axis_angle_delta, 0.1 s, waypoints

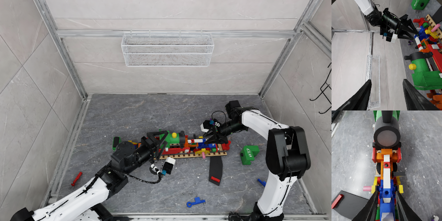R 349 -138 109, -4 71 -70, 100 7 2, 34. L 258 63 262, 67 -74 -10, -9 6 -99, 61. Camera -120 65 888, 64 -1 -77, 0 -100 1

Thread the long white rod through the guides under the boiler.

right position: 0.0 0.3 -0.2; rotation: -0.83 0.56 -0.07 0.8; gripper: 3.5
left position: 0.1 0.0 0.0; rotation: 0.56 0.51 -0.65 0.2; gripper: 6.1
